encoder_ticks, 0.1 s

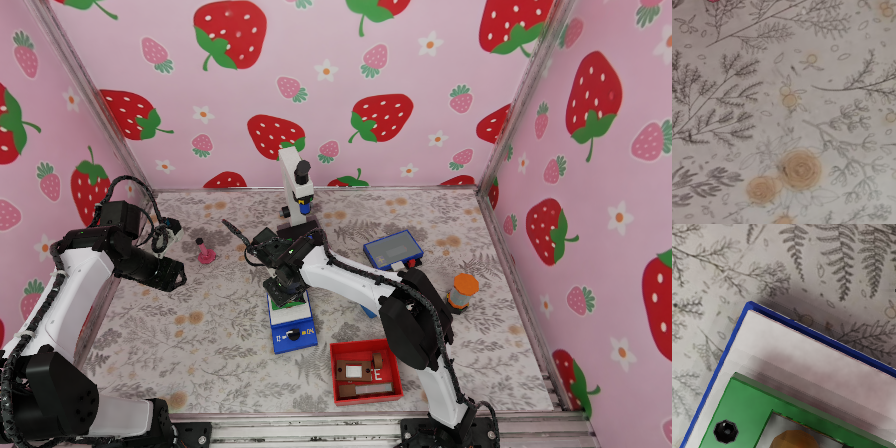R joints 52 116 98 -52 5 13, 299 54 106, 27 22 -94, 62 -78 0, 43. L joints 6 81 74 -65 8 25, 302 314 177, 32 -12 -94, -34 -94 0, 68. Camera -141 -67 884, 64 -1 -77, -2 -100 -1
2643,3366,3159,1457,2103,2191,43,2118,2972,2888,1309,2143,2330,68

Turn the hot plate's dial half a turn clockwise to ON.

2644,3363,3248,1361,2102,2189,43,2118,2972,2888,1309,2143,2330,68
